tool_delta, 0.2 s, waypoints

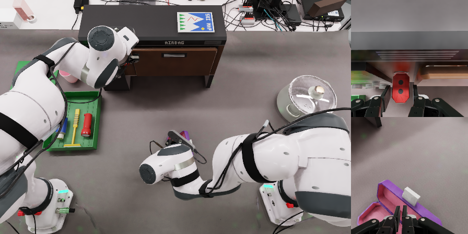R 69 958 256, 39 79 47, 78 -2 -62, 8. L -192 751 577, -2 88 47, 100 0 3, 40. Camera 1049, 3 92 39, 100 -3 0

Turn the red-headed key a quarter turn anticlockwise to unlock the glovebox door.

R504498499502501501499 L501500501500500500501
